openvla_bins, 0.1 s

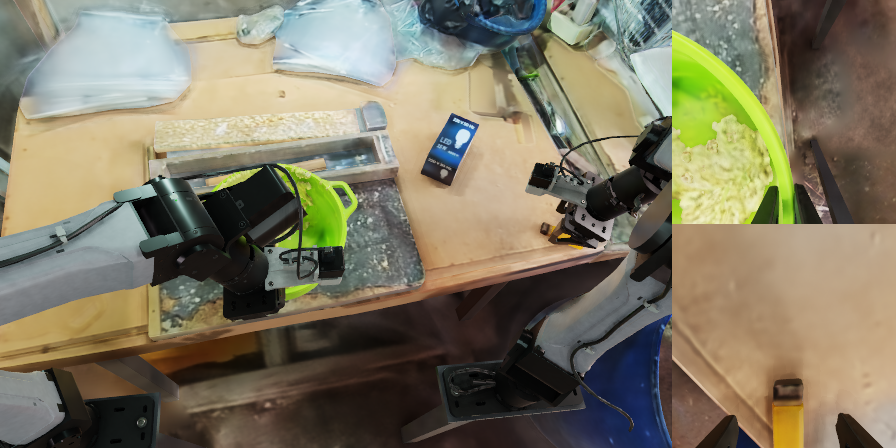R 387 -1 818, -27 33 90, 43 -80 42, 62. L -80 92 634, 27 40 88, 9 90 -43, 11. Camera 736, 5 -48 -88

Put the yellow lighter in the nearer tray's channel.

126 133 133 123 124 129 172 128 128 128 128 128 128 0
